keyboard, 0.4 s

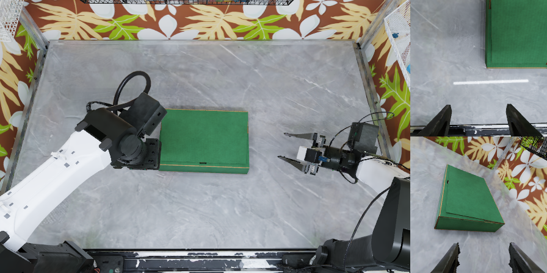R 220 739 304, -90 24 37, 22 -48 85, 60. L -152 699 253, 0 99 17, 100 1 -4, 60. Camera 854, 0 91 41, 100 0 0

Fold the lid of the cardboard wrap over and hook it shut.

-
